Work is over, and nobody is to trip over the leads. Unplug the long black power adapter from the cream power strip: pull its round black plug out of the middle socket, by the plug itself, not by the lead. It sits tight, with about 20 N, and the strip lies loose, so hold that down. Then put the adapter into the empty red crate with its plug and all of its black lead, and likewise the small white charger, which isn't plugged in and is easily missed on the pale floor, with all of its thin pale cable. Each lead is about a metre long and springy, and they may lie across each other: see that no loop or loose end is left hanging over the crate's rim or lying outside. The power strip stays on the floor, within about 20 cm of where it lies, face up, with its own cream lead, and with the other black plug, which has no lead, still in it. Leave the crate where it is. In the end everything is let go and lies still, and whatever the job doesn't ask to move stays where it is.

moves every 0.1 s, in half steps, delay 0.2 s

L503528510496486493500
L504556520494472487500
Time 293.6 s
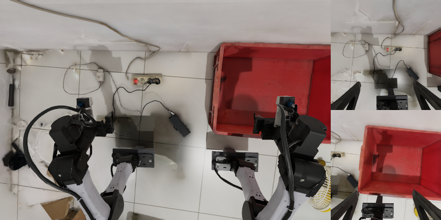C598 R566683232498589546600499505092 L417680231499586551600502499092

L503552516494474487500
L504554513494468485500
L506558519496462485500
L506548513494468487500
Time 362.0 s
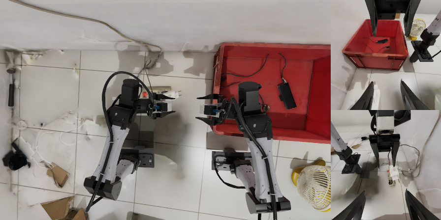C598 R506692235410543504505500600066 L484703236589545501501500400045

L498504501
L498504501
L498504501
hold
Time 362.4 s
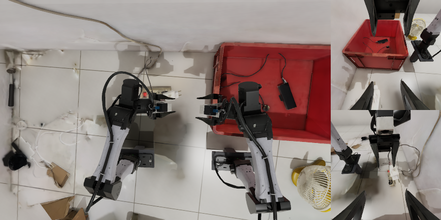C598 R506692235410543504505500600066 L484703236589545501501500400045

hold
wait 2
R491504498506500507500 L497490490498502501490
R482508495512498513500 L496476480
R475518480510496520500 L497462476502506499490
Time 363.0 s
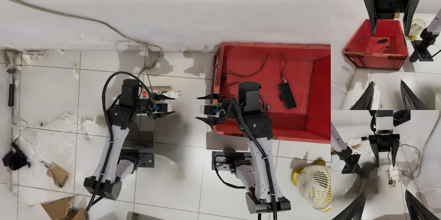C598 R506692235410542505505499600066 L484703236589545500500499400045

R473524472502494522500 L496452472508508498490
R473528470498494523500 L498446471510510497490
R472528469495494524500 L497446470511510495490
R473530466492494523500 L498446471511510495490
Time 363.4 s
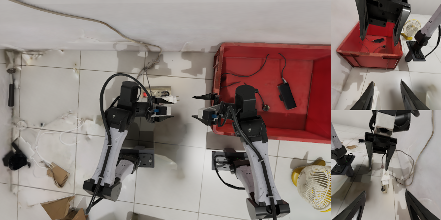C598 R501693235406532509503482598066 L483699231588547496498495400045

R475530466490494522500 L499448467509510495490
R486528473483496513500 L500460479509508495490
R489530476480496510500 L501464481508508493490
R488526481489498512500 L501466481507508494490
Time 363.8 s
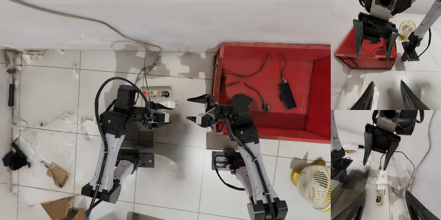C598 R497695233402518507502473596066 L482693226588547493494496400045

R486530479491498511500 L503466480507508494490
R491534482483498505500 L502472487507506494490
R494532487483500505500 L502474487505504494490
R493530492487500506500 L502476487505504494490
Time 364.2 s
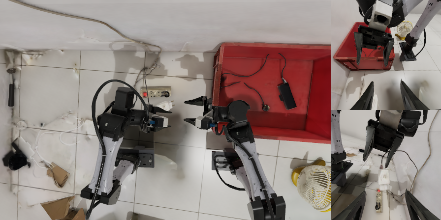C598 R494695231401510505502469595066 L482689224588547491491497400044

R491536492485500504500 L502474485505504494490
R492542494482500503500 L502472485505504494490
R492542494484500503500 L501474483503504495492
R493542496484500503500 L502480487501504496500
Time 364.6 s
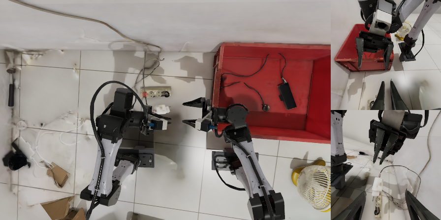C598 R493695229400505504502466594066 L481686222588546490489499401004

R495538497484500501500 L504486491
R500500500500500500500 L500500500500500500500
R500500500500500500500 L500500500
hold
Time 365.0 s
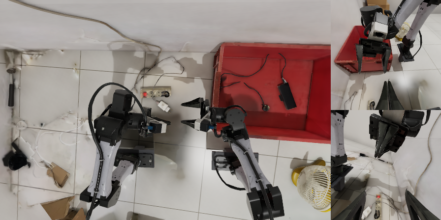C598 R492696229400502502502466594066 L481684221588546489488500401000

hold
hold
R501498502
R501498502
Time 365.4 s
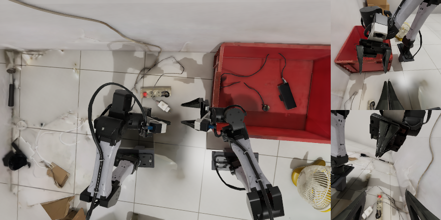C598 R492696228400503502501467594066 L481684221588546489488500401000

hold
hold
R486520502493512492500 L476502505499484504514
R473540502484520482500 L452504508500470508510
R466554504484528473500 L435508506497458511517
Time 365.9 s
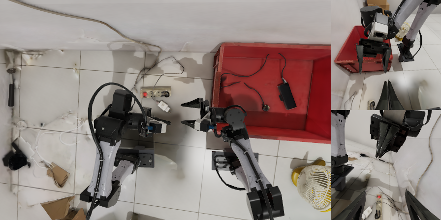C598 R491696228400503502501468595066 L481684221588546490488500401002

R466556512488536472500 L429518506491452513509
R468558518489540470500 L424528512486450515516
R471564521485542469500 L421534515482450516511
R475570522482542468500 L413534517482452516516
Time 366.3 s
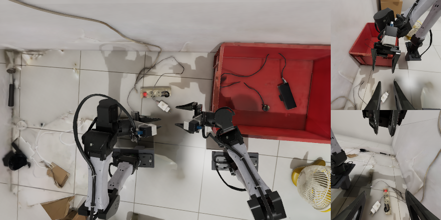C598 R484704225402516509505479598066 L472682221586549509508505400022

R477572521480542468500 L411534516484454515512
R486556523484534475500 L432532509485466513506
R488560524483534478500 L433532507485470513512
R486568525481532476500 L423532508485472513512
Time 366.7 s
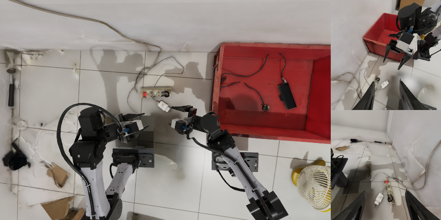C598 R478713225408533521517484597066 L458683224578556528533502406041

R483574520481530476500 L420528511487472514506
R485578519481530476500 L417520514490476517512
R485584519481530478500 L411516517490478517512
R484590517481532478500 L404518520491478519506
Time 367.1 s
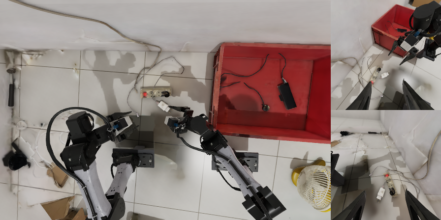C598 R475722225415544528526489596066 L447685224569562536548497412055

R492566517485526484500 L434520515494486514500
R492564517487524485500 L433518513494488516512
R491570519490522486500 L424516512492484515512
R487592512487522483500 L407518517490480517506
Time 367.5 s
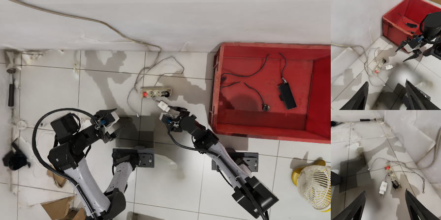C598 R472733225423555533535494593066 L435686226560569541559497419067

R495574510488518487500 L432520511491488513500
R495570512490518488495 L432520509489488514512
R492572515493518490495 L422518510489484514512
R492592509490518486500 L405518511488478516506
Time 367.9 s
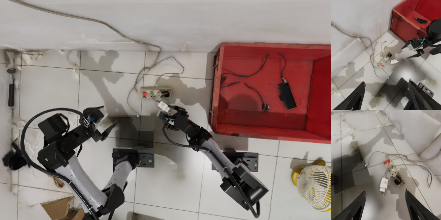C598 R469745226430562535541496591065 L423686227551574545567499426078

R499576504490516488500 L431520507489486512500
R500572508491516490500 L461518503492494507500
R495576510491516492500 L482516501495498504500
R496590507490516488500 L486514502
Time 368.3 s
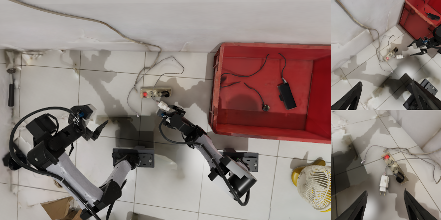C598 R467755226435566536546497589061 L412687229542578547574501433087

R502578501490512488500 L490514501
R501564504493512490500 L492512500
R498552509496512493500 L492512502
R500554506494510493500 L494510502
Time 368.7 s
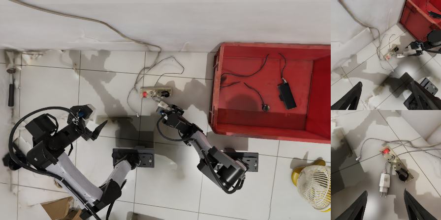C598 R466766227439570537550498587061 L412688229540579546574501433087

R505554503493510492500 L496506501
R505546503494510493500
R502540501496508493500
R504536501496508495500
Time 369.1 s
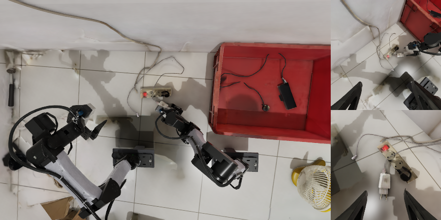C598 R465772228442572537552499585061 L411689229540580545574500433087

R504536501496508495500
R506538500496508493500
R506538500496506493500
R509532502496506495500
